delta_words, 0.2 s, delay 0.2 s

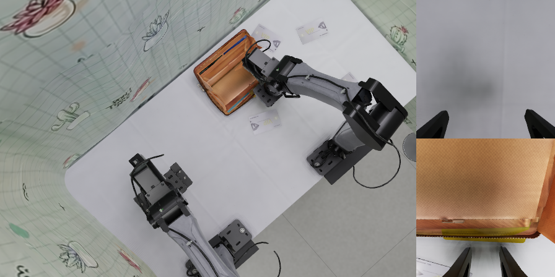R 174 1264 252, -1 100 3, 73 -2 69, 35. L -127 1162 -20, -17 97 19, 76 0 65, 91. Camera 1280, 0 100 9, 100 0 0

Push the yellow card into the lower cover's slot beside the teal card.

R left 13 up 2 away 14 tipaway 1 tipleft 1 close 1 L right 0 open 1
